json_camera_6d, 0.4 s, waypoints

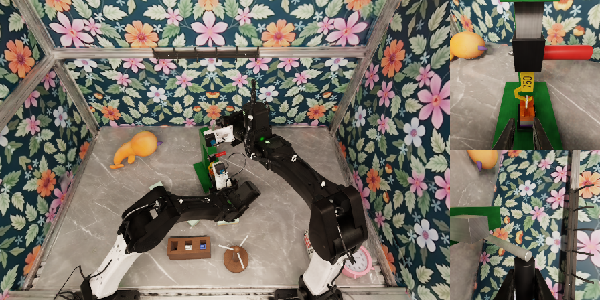R -6 -96 834, -57 -37 74, -14 -84 -53, 19. L -33 99 943, -36 -53 77, 93 -29 23, 20. Camera 885, -1 -64 -77
{"right": {"position": [-0.006, -0.096, 0.834], "rotation": [-0.813, 0.403, -0.421, -0.140, -0.836, -0.531], "gripper": 0.019}, "left": {"position": [-0.033, 0.099, 0.943], "rotation": [-0.099, -0.795, -0.599, 0.927, -0.292, 0.235], "gripper": 0.020}}

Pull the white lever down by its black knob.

{"right": {"position": [0.007, -0.055, 0.830], "rotation": [-0.810, 0.405, -0.425, -0.147, -0.841, -0.521], "gripper": 0.012}, "left": {"position": [-0.033, 0.099, 0.943], "rotation": [-0.102, -0.789, -0.606, 0.928, -0.294, 0.228], "gripper": 0.019}}
